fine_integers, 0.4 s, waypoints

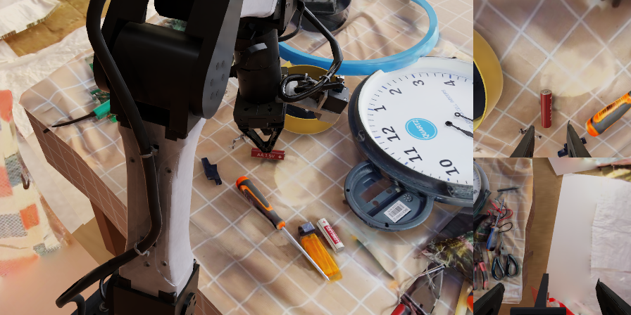R 272 -279 314, 49 -1 -87, -1 -100 0, 92. L 321 319 49, 2 -15 -99, -85 -53 7, 30. Camera -135 -2 687, 49 40 -78, 64 -77 0
27171,-27920,31395,30354,-184,7936,9180,32098,31922,4934,26377,-14546,1358,2995

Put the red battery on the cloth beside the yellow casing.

27186,-27912,31416,30351,-177,7951,9180,32560,32305,12734,26139,-14627,3068,3076
